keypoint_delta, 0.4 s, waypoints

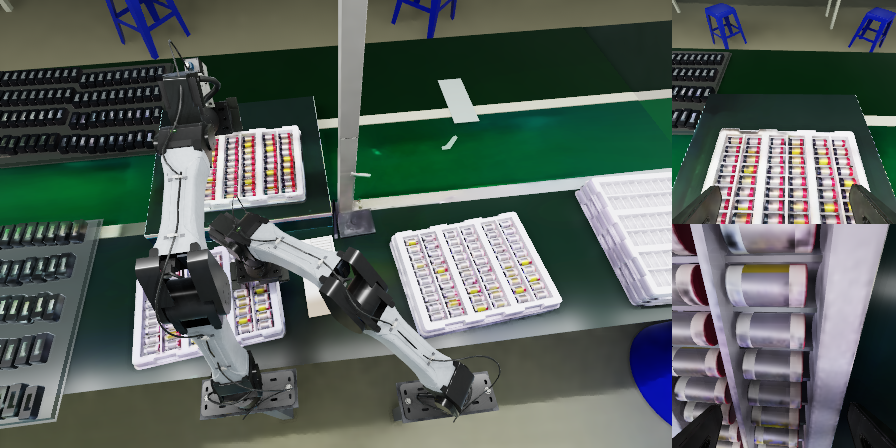R -187 866 341, -7 100 -3, 97 8 22, 86. L -274 573 626, -11 51 85, 99 -2 13, 87. Camera 897, 0 86 51, 100 0 0

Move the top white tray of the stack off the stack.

R504503496503501504495500503 L500500500496501499504500500
